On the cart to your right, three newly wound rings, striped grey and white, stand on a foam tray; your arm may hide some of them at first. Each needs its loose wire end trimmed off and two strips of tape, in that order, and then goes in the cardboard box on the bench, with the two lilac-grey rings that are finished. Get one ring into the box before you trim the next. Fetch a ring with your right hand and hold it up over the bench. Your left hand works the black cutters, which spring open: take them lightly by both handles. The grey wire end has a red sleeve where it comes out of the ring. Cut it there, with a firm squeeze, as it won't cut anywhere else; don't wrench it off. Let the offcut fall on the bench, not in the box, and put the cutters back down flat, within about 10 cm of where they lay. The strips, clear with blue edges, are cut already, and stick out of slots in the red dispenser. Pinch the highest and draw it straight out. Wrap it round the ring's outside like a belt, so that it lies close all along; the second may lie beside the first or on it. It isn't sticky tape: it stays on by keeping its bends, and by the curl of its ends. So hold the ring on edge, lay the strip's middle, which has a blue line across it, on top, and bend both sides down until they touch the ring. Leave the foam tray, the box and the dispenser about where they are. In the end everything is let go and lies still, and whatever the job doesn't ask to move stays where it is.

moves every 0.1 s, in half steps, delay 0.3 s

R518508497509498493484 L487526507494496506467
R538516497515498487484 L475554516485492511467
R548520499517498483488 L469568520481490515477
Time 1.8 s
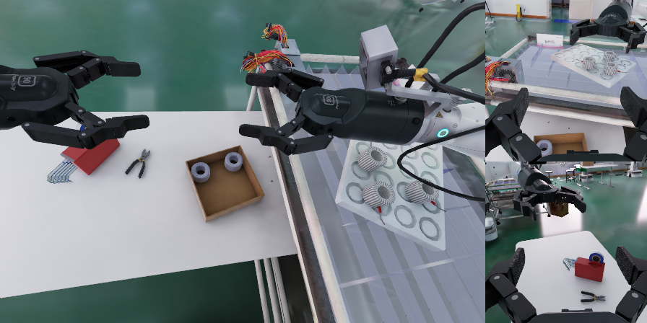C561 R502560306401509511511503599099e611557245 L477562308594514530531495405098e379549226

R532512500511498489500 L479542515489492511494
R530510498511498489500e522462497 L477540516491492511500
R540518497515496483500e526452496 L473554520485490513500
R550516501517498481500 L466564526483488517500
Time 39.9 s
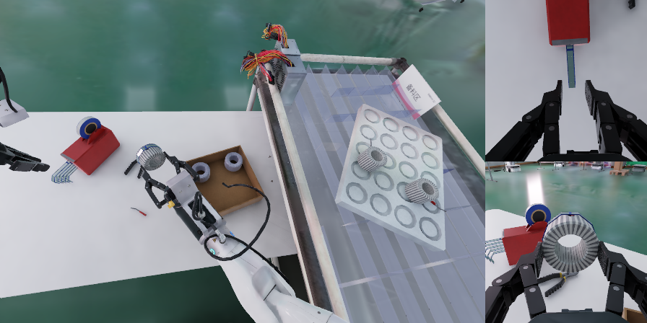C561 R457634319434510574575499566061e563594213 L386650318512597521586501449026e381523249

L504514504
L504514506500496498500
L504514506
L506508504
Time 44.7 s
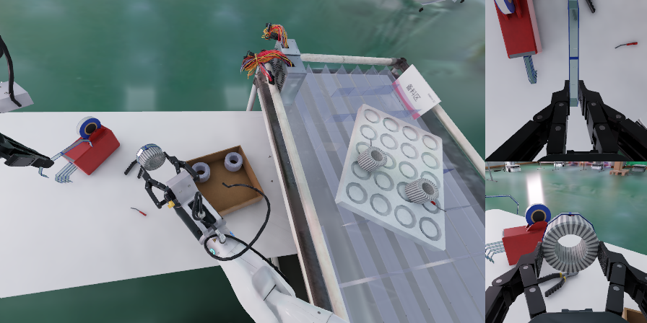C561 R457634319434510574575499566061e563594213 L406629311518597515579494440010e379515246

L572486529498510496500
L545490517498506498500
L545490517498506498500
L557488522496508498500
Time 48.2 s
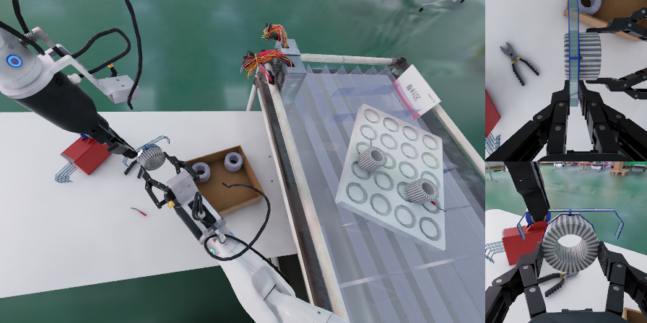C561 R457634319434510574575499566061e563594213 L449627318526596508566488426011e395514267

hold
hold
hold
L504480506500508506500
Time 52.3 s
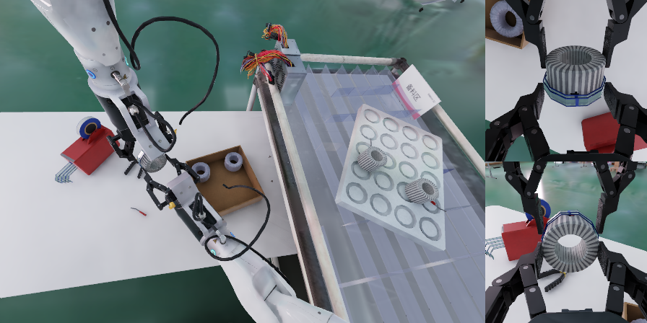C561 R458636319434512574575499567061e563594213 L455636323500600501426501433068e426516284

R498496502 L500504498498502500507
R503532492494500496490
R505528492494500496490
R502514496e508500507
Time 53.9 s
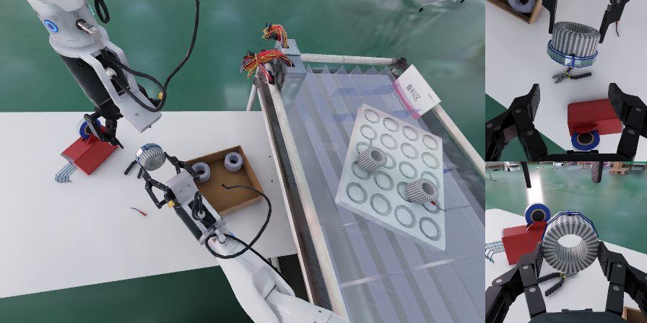C561 R457634319434511574575499566061e564593215 L450622327503600501442503418077e424507282

R505506571489486481490 L483500519500472494500
R507508569487484479490 L481500519500470494500
R508500561491488483490 L481502515500476496500
R510502557487486481490 L481504517498474496500
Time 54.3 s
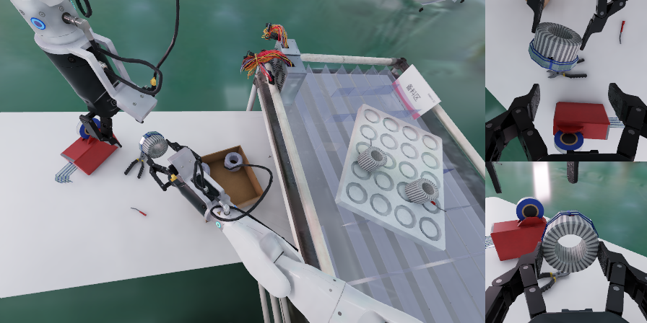C561 R457635330431521569570497571061e569592225 L446622329507600502460504408077e422508282

R510508557482482477490 L479504521498466494500
R520502553484480475490 L479506521498462494500
R527506540482482475490e529394636 L481508519499462492500
R537510519480484475490 L481512517500464494500
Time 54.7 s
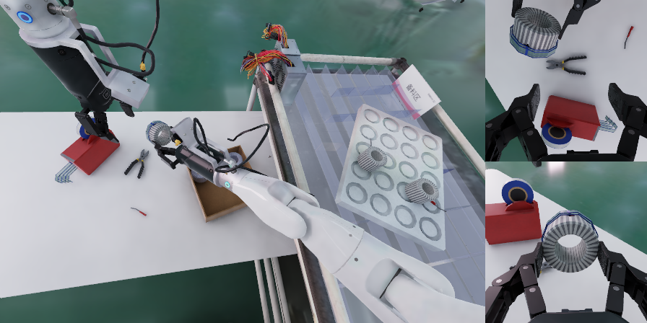C561 R459637343428538558562496579061e574585245 L442623333509600503480505402077e421509282

R540506507480484475490 L483514517500464494500
R543510483478486474490 L483518519502464494488
R544512465476488474490 L483522519502462494488
R543514451478490476490 L485522517502468494492
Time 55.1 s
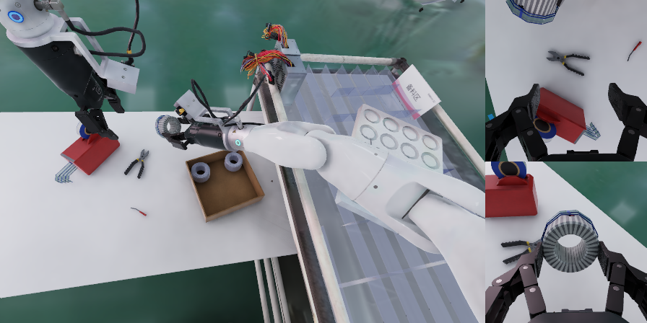C561 R465639349431558542551498586061e579566270 L437625336513599505508504400077e420512282

R542512443479494479490 L489520515504470496500
R531510450483494485490 L493516512504478496500
R533512452487494485490 L489516509504482498500
R538514444483498483490 L487520511502476498500
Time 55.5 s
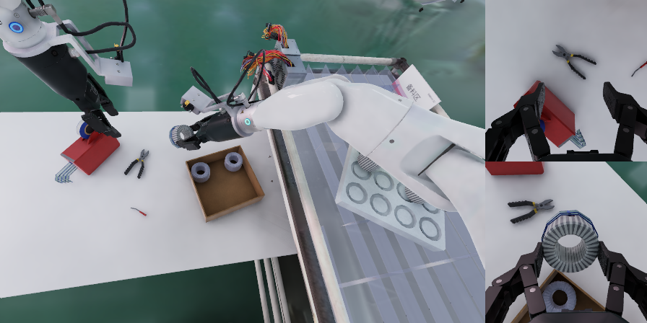C561 R475642342440576527545504589061e578554279 L435629339515598510535504406066e415515280

R540516439483496481490 L489520509502478496500
R542514443485498481490 L489522509504476496500
R540516439485500481490 L489524507506476498500
R540518441485500481490 L491524507504478498500
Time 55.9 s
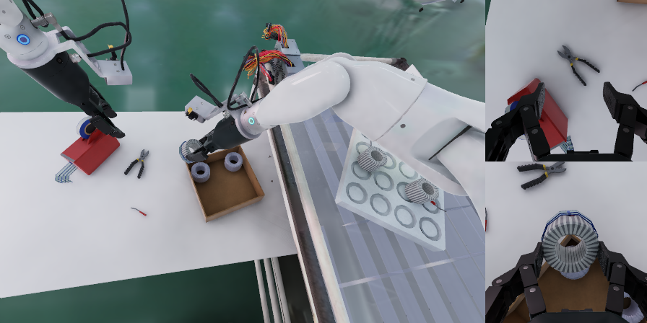C561 R483645332450585517545509589061e577548283 L434633341515598514550505414066e410516277

R542518443485502481490 L491526507504478496500
R544520443485504481490 L492528505506476496500
R540518449487504481490 L492526501506478498500
R542520449487506481490 L494526504506478496500
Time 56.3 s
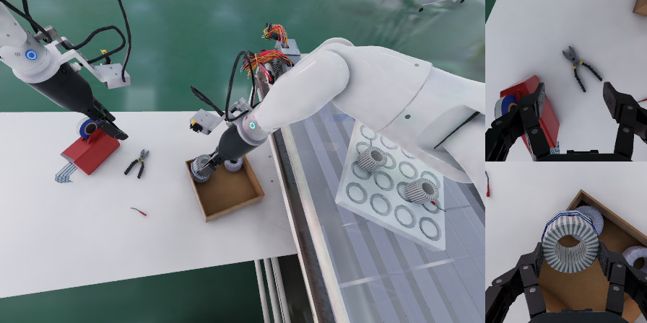C561 R492648321463592509549512586061e575544285 L432637342515597519565505425066e405517274

R546522447487506479490 L496532502508476495500
R541520453489506481490 L494528500506480496500
R516508473495500492490 L496534496506478496500
R503502488 L498544498509468493500
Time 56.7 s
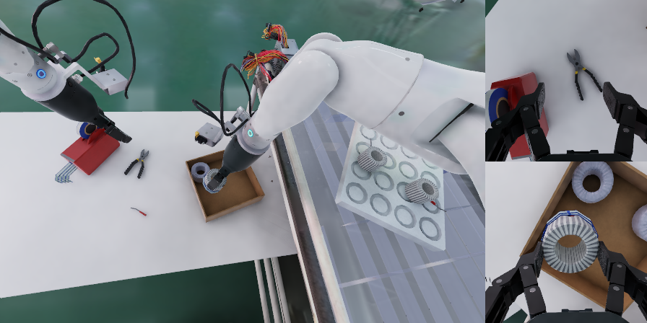C561 R502652312476597502557513581061e572542287 L432643343514596526579505439066e400519271

R501500492 L501560484509470493500
R501500492 L503560482509474493500
R501500492 L505542486506488494500
R501502492 L503532490504496498500
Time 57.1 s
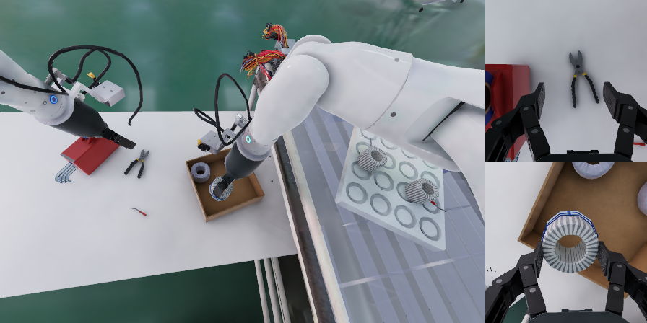C561 R505654308482598500560511579061e570542287 L431652341512594533591503459066e397522268

R500502494 L504530494504494498500
L507532490
L506524494502500500500
L506516498502498500500
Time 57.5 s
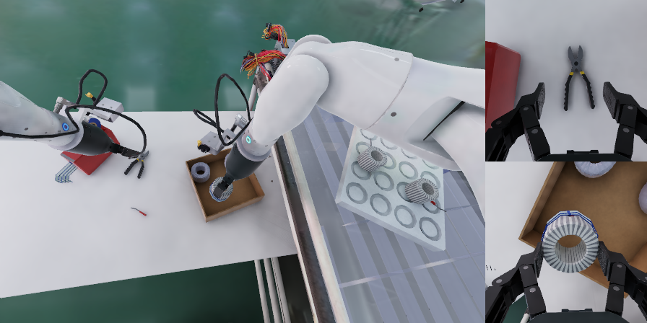C561 R506654307482598499559512580061e570542288 L432661338511592538595501470066e396527267

L506514498502498500500
L504514496
L502512498500500500500
L502512498500498498500
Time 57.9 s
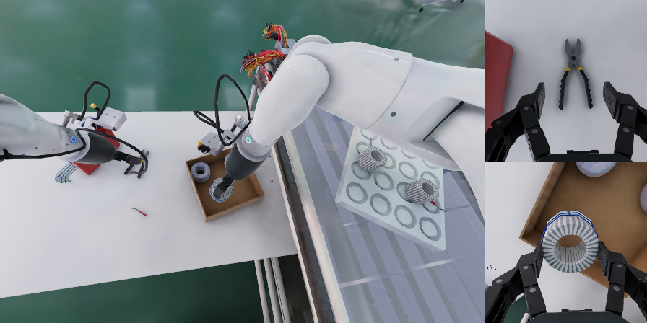C561 R506654307482598499559512580061e570542288 L433666336511592539596501472066e396531266

L502512500
L502506502
L500500506
L500498506
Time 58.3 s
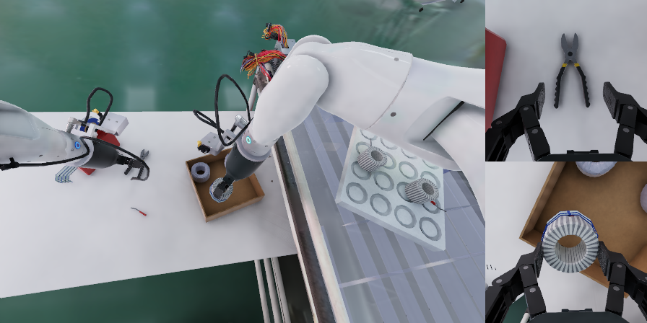C561 R506654307482598499559512580061e570542288 L434669334511592538596500473066e396534265

L500498506
L500498506
L500498506
hold
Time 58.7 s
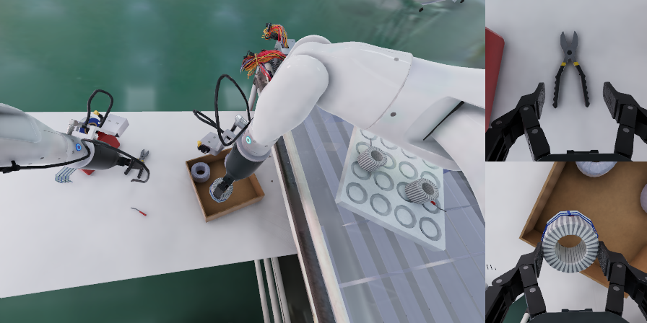C561 R506654307482598499559512580061e570542288 L434670334511592538596500473066e396534265

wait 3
R496530498
R492558495
R495564490
R497564492
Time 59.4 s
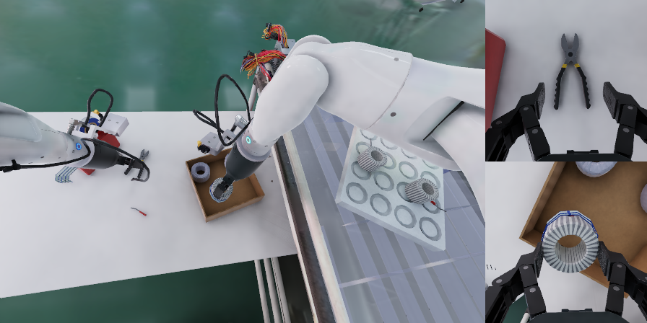C561 R505655307482598499559512580061e570542287 L434670335511592539596500473066e396534265

R498570496
R500550494
R498530494
R498522500
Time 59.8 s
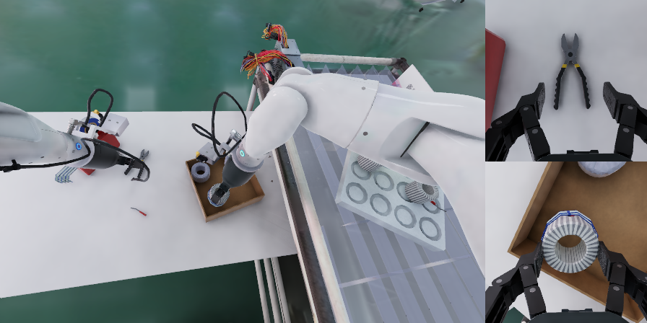C561 R504667307482598499559512580061e567549285 L434670335511592539596500473066e396534265

R500516498498500498514
R500506496498500498513
R498500496500500500510
hold
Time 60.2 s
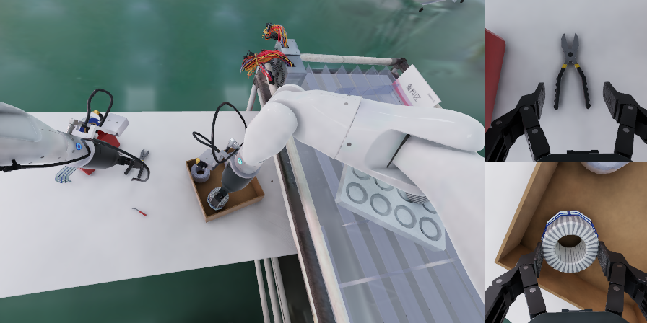C561 R504674307482598499559512580062e566553284 L434670335511592539596500473066e396534265

R504502498
R504502498
R504502498
R502454498
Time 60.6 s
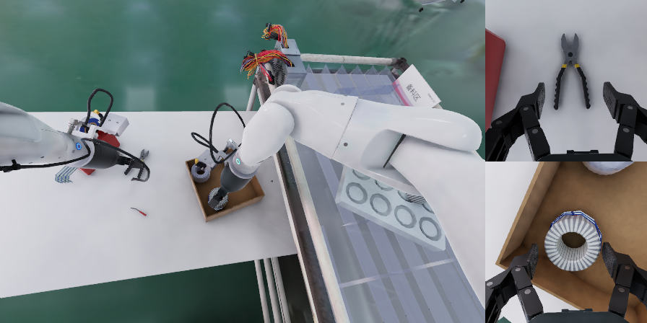C561 R504674306482598498559512580073e565553284 L434670335511592539596500473066e396534265

R502404500
R509382517500504498500
R522384524500508496500
R540394533499516492500
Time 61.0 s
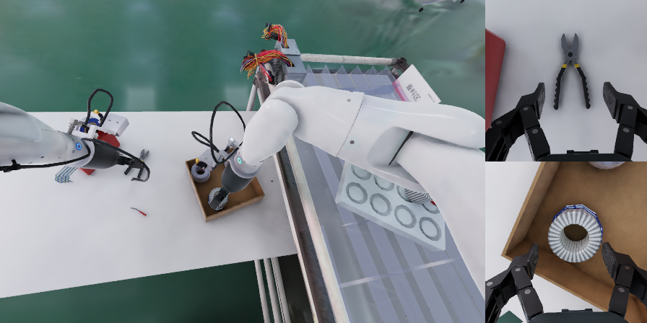C561 R504668305483598498559512580073e566550285 L434670335511592539596500473066e396534265

R555402544499524490500
R561406548499526488500
R561408546499526488500e499406512
R565410542499528490500e506406506
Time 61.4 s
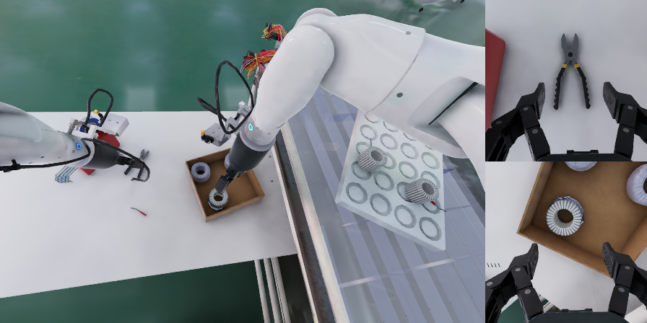C561 R510646310487599498566510574073e568535289 L434670335511592539596500473066e396534265

R569412541501530490500
R584422532501532492500
R591430524500532494500
R585446516500530496500e539444483
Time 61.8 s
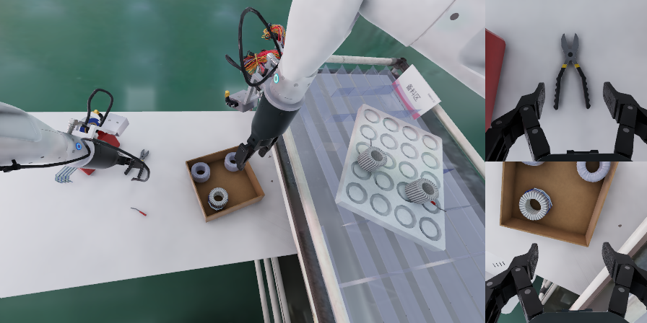C561 R524628319495600499580505559073e570519291 L434670335511592539596500473066e396534265

R572462509500526498500e539448481
R564466506500524498500
R542476505502516500500
R546482501502516500500
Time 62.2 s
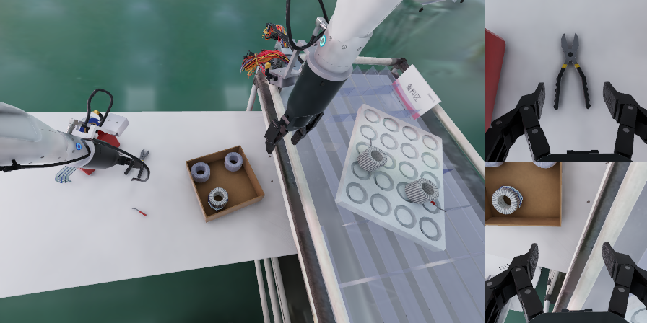C561 R542615323500600499591501541073e576509289 L434670335511592539596500473066e396534265

R560482498500522500500e536472476
R572480499500524500500e538466472
R546484503502516502500
R548486501500516502500
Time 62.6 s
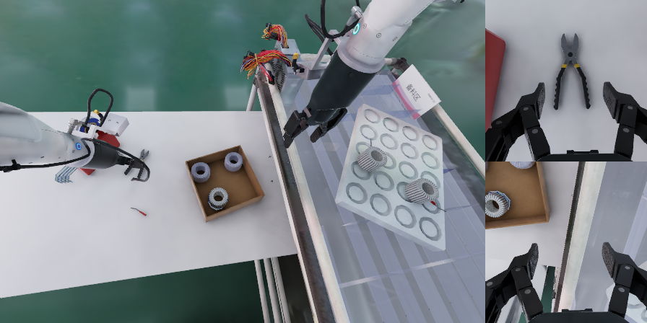C561 R552611323500600499596500528073e582504285 L434670335511592539596500473066e396534265

R560486500500520500500
R574486497500524500500e530478474
R550490499500516500500e519476479
R546490503502516500510
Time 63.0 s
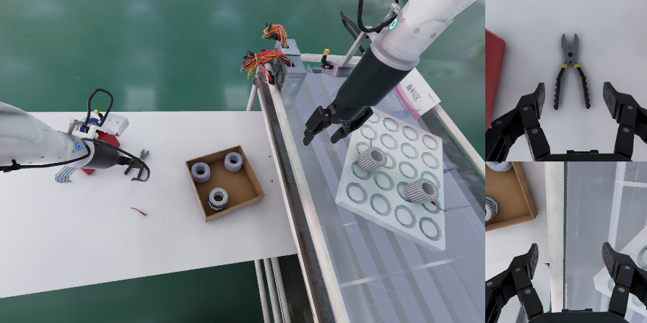C561 R564608323500600499599501515073e588500281 L434670335511592539596500473066e396534265

R556492502502518502510
R574494497500524500506
R552494497500518500500
R550496497500514500500e511486487
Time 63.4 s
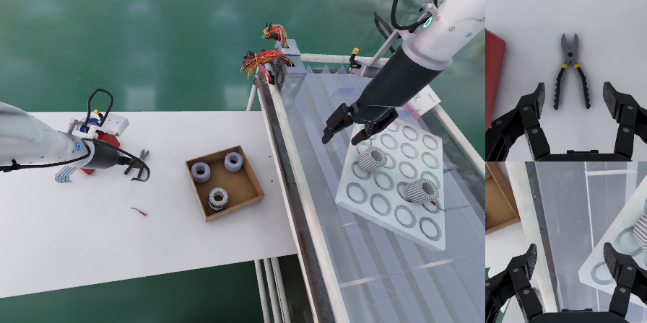C561 R576606323500600499600500502078e593497278 L434670335511592539596500473066e396534265

R562498498500518500500e511486485
R568496503502522500500
R546498501502514500500
R540500497500512500500
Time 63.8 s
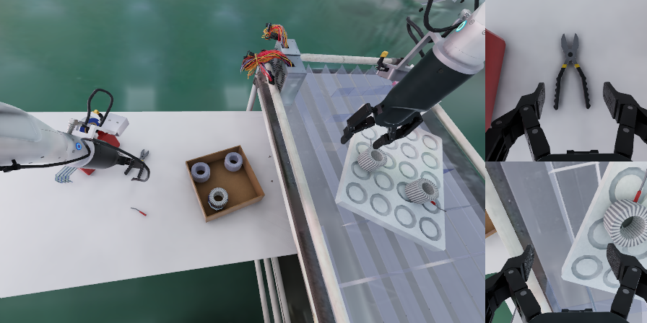C561 R589606322500600499599500489082e597497275 L434670335511592539596500473066e396534265

R538500499500512500500
R536502496500512500500
R528502496500508500500
R524502496500506500500
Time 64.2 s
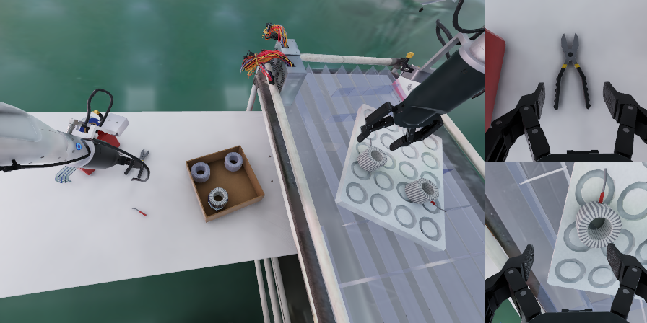C561 R599605322500600500598500478082e598497273 L434670335511592539596500473066e396534265

R520502497500506500500e494492504
R518502497e490490505
R510496505500504502500
R508496505500504502500
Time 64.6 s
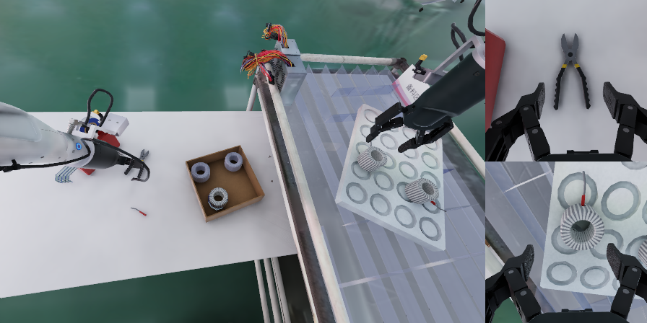C561 R605606321500600500596500473082e599498273 L434670335511592539596500473066e396534265

R510502499500504500500
R506502500
R504500500
hold
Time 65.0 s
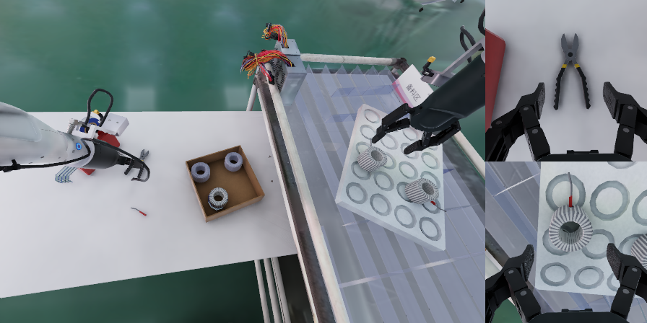C561 R608606321500600500595500469082e598497274 L434670335511592539596500473066e396534265

hold
hold
R500530500 L496528498502498500500
R500560498 L494556496
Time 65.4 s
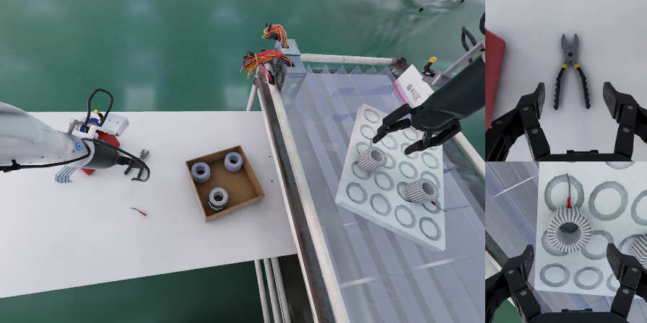C561 R609606321500600500595500469082e598498274 L434670335511592539596500473066e396535265

R500566494498502500500 L495564490500498502500
R502550496 L500544498
R498540500 L504530502
R496522500500500500463 L500516502500500500477
R496506500500500500463 L500506498500500500477
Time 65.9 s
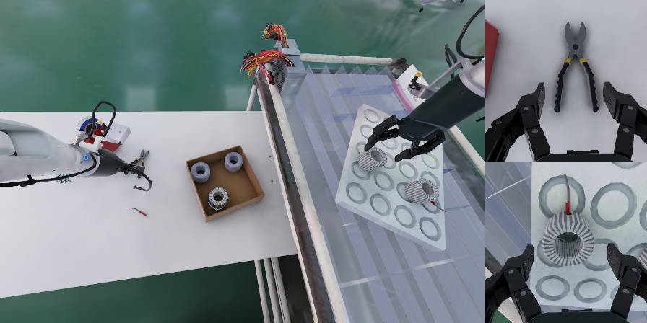C561 R609616321500600499595500468082e600501273 L433679334510591540597501475066e398542264

R498500500502500500474 L500502496500500500484
R500500502502500500485 L498502496498500500495
R502500502500500502485 L498502496
R500500502500500500485 L498502496
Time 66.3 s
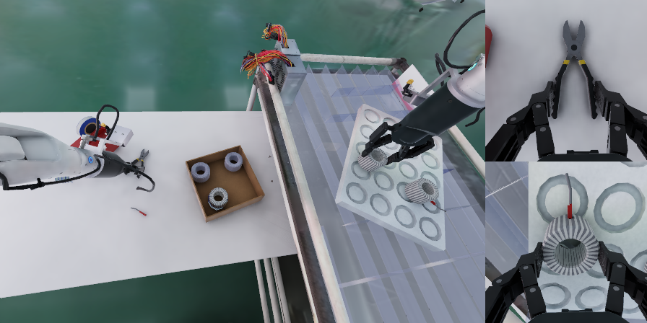C561 R609620321500600499595500468061e600503274 L433682335510591540597501475047e400545264

R494500500 L498502498
R494452502 L489468507500500500507
R496408502 L483434517
R467422510502488502490 L481426509503500492500
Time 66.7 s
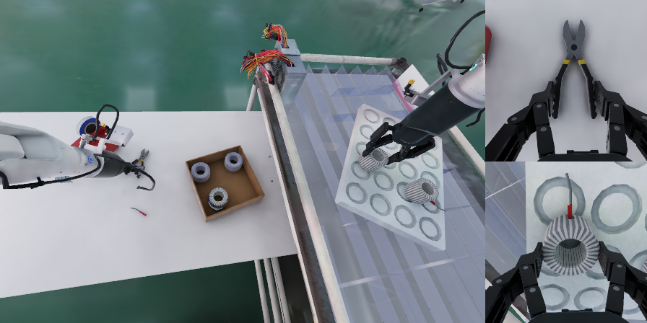C561 R609620321500600500595499468062e601503273 L433682335510591540597500475046e400543264

R441458512502476504490 L487438485501500486500
R441478510502476504490 L486454475499498486500
R439488512502476504490 L496460472503498480500e451478449
R433498514502472504490 L503468456504498474500e443494428
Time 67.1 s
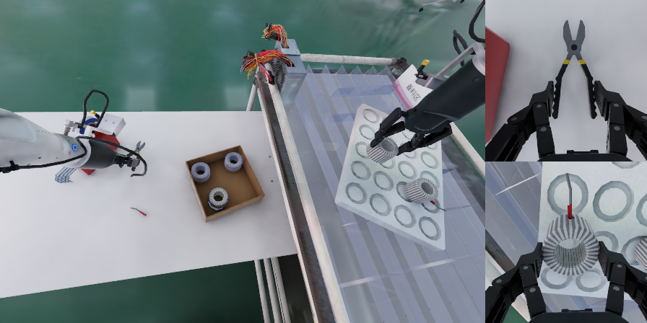C561 R605607322499600500596501473062e599497273 L431671335513591540596497474046e394536262

R435502514504474504490 L497478452500496476500
R437504514504476504490 L505474454500494474500
R433502514504474504490 L507472450500494474500
R435502514504476504490e479486509 L501480450499494478500
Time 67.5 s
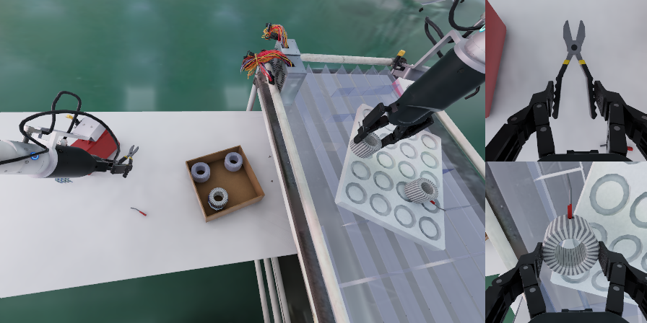C561 R592606323496600500600504491062e596495274 L430664326526588540594485471046e384532251

R435506510504476504490e479488511 L507480452499496480500
R431504513504474504490 L509478449499498478500
R433502512504474504490 L507480452499498480500
R433508508504476504490 L507480452497496480500
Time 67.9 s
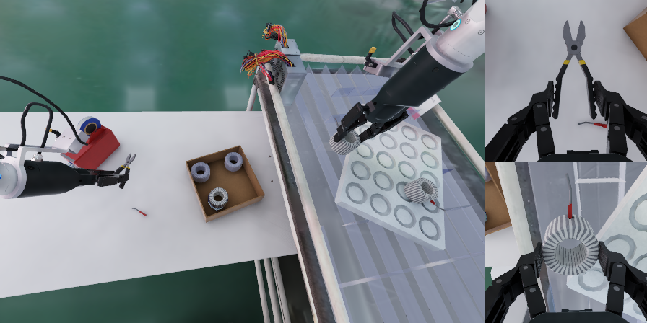C561 R579607325493600501599507509062e594493275 L432659316540582541591471471046e377536234

R430512503504474504490 L511478451499500480500
R434510504504474506490 L509482453499500482500
R434512502504476506490 L511482455499498482500
R430516499504476506490 L511480453499498482500
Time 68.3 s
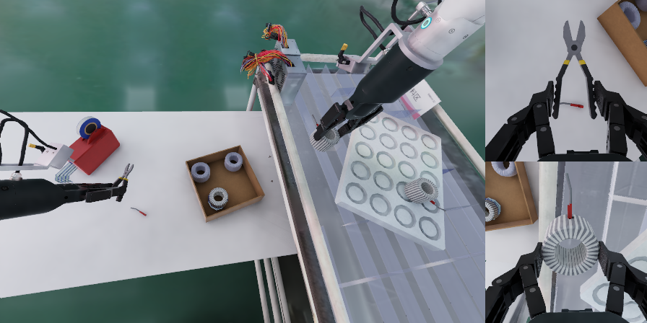C561 R566608327490599503596509526062e591493277 L435656305551576540586458470046e374539223

R432516499503476508490 L511480453499500484500
R432516497505476508490 L513478457499500484500
R430518495505476508490 L517478457499500480500
R430518495505476508490 L517480459499500480500
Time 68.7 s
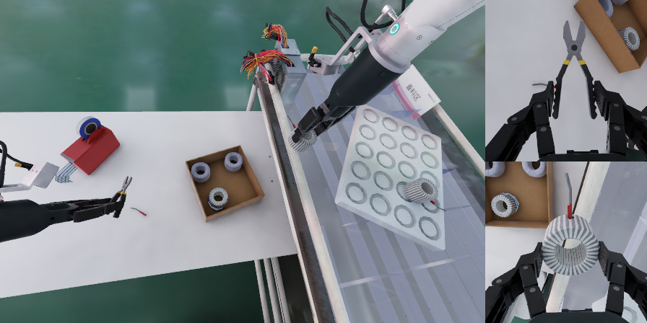C561 R552611328484599503589513543062e588494280 L437652293561569539580448469046e374540216

R432520493505478510490e501530510 L518484493499500488500
R430522491505478510490e503534508 L520488527500500494500
R436526492505478510490 L519488541
R435526490505478512490 L511496521
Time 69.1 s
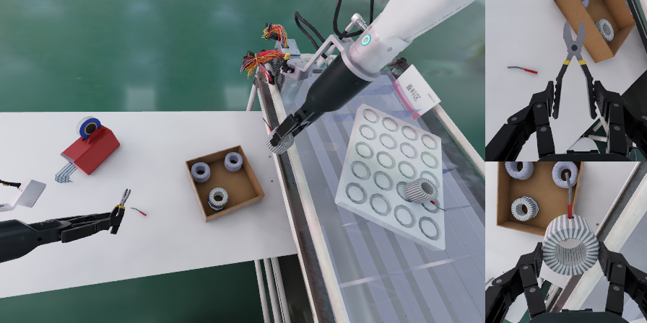C561 R538614327477597503580516558062e587497281 L441649284569562537572438470046e374542213

R433526487507480513490 L501498510
R431526485507480513490 L498500506
R460516491503488508490 L498500506
R460516491503488508490 L500500506
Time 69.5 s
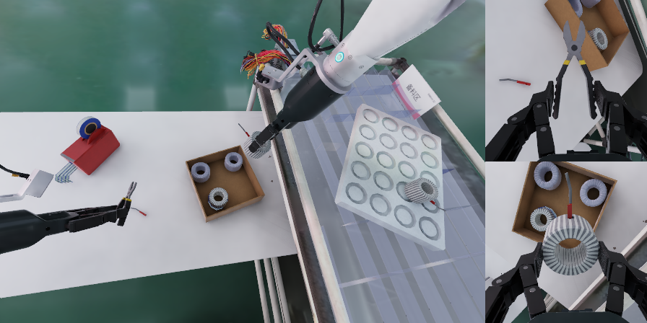C561 R524619325469595503568520571062e587504283 L444647288570561537571437469046e375543216

R443522488507484511490 L500498506
R433528483509482515490 L500498506
R459518489505488508490e504534500 L500498504
R462518491505490508490
